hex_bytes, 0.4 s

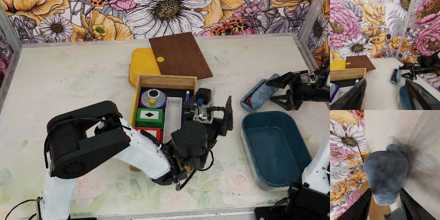R 352 755 669, -72 50 48, 36 87 -35, 59. L 127 602 508, 34 -8 94, 92 -17 -35, 77. Camera 813, 0 79 61, 100 0 0

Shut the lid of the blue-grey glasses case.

8177D285C4528128AACCF80080080080080080028A
